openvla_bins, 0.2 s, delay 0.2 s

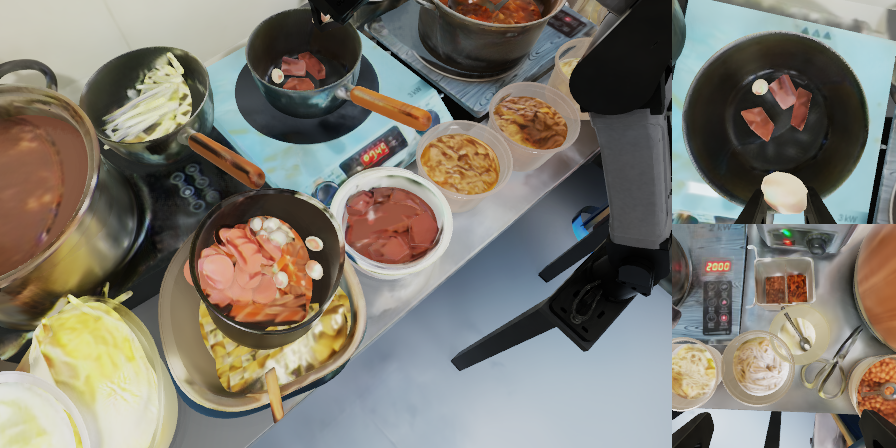R 614 -517 575, -31 10 94, 76 -58 31, 92. L -13 -282 549, -31 11 94, 62 -73 29, 24. Camera 591, 0 -45 -89

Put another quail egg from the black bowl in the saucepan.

128 128 128 128 128 128 255 128 127 127 129 127 128 60
